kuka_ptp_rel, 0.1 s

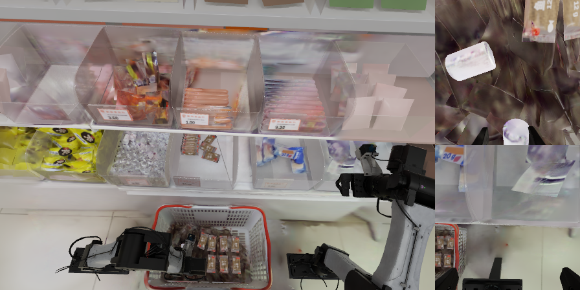R joints -20 64 90 -90 -9 -20, 200 -445 183, 45 0 -89, 2 -100 1, 95. L joints -92 134 49 -4 -9 -77, 20 103 -285, 16 -4 -99, -26 -97 0, 37. Camera -104 -8 838, 55 -1 -83, 2 -100 2

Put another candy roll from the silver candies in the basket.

L: PTP_REL {A1 0.62, A2 -1.71, A3 -0.26, A4 -1.45, A5 0.48, A6 2.86}
L: GRIP(36.4)
